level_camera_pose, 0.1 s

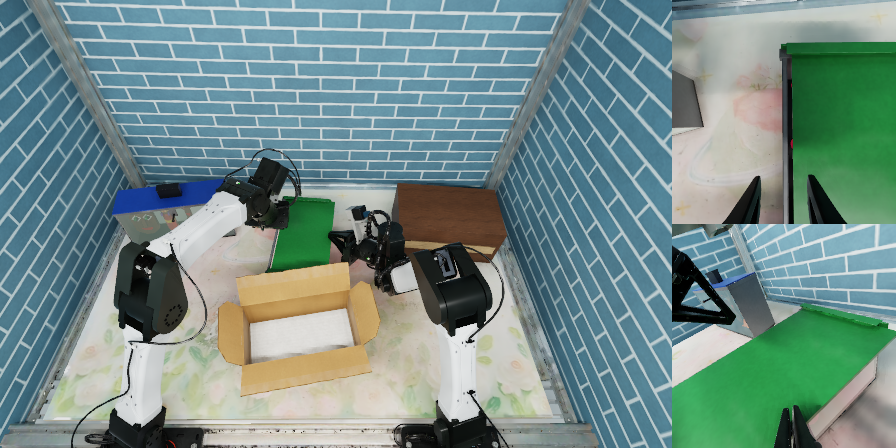R 8 777 604, -82 17 55, 58 30 76, 0. L -146 734 624, 4 85 52, 100 -1 -7, 32. Camera 875, 2 77 64, 100 -2 0
R502694401418517555558530576000 L464683406504585552600499493032

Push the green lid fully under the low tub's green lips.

R503694401419520555558533574000
